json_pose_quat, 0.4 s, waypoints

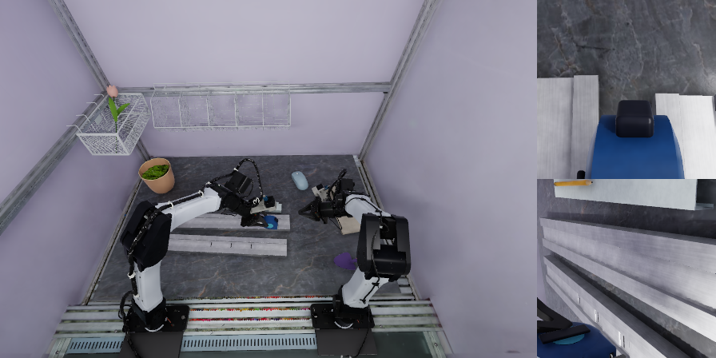R 332 -191 118, 21 84 -50, -6 -50 -86, 0. L 299 -54 109, -10 -71 -70, -99 7 8, 28. Camera -123 -58 877, 63 -1 -77, -1 -100 0
{"right": {"position": [0.332, -0.191, 0.118], "rotation": [0.494, -0.862, 0.080, -0.076], "gripper": 0.000}, "left": {"position": [0.299, -0.054, 0.109], "rotation": [0.307, 0.639, -0.664, 0.238], "gripper": 0.028}}

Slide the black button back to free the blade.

{"right": {"position": [0.329, -0.223, 0.112], "rotation": [0.516, -0.851, 0.086, -0.046]}, "left": {"position": [0.325, -0.072, 0.089], "rotation": [0.278, 0.644, -0.660, 0.268], "gripper": 0.000}}
